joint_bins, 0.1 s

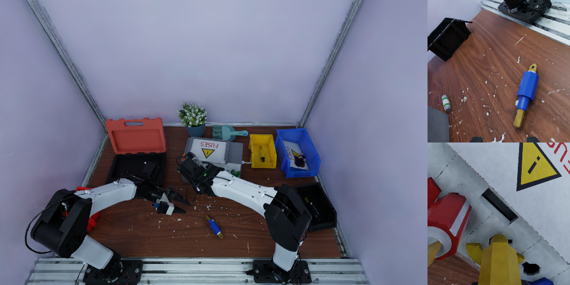R joints 53 101 78 -40 38 6, 330 -42 149, 70 -10 -71, 40 -77 50, 26. L joints -24 91 46 -28 69 107, 191 50 124, -27 -90 -34, -73 42 -54, 31. Camera -117 -69 877, 64 1 -77, 0 -100 -1

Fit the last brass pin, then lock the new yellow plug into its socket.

128 128 127 128 128 127 41 128 128 128 128 128 128 89
